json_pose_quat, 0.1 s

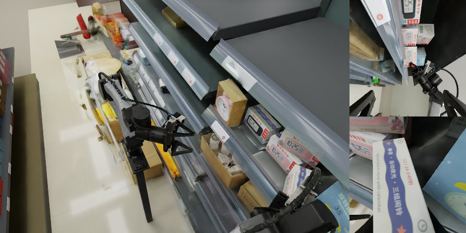R 316 -282 197, 75 35 -56, 42 -91 1, 55. L 155 32 183, 77 -64 -1, 0 -1 100, 93. Camera -91 -382 823, 28 62 -73, 91 -41 0
{"right": {"position": [0.316, -0.282, 0.197], "rotation": [0.098, -0.862, -0.193, -0.458], "gripper": 0.055}, "left": {"position": [0.155, 0.032, 0.183], "rotation": [0.636, 0.646, 0.298, 0.301], "gripper": 0.093}}

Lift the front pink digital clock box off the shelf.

{"right": {"position": [0.319, -0.281, 0.191], "rotation": [0.099, -0.865, -0.191, -0.454], "gripper": 0.036}, "left": {"rotation": [0.636, 0.645, 0.298, 0.301]}}
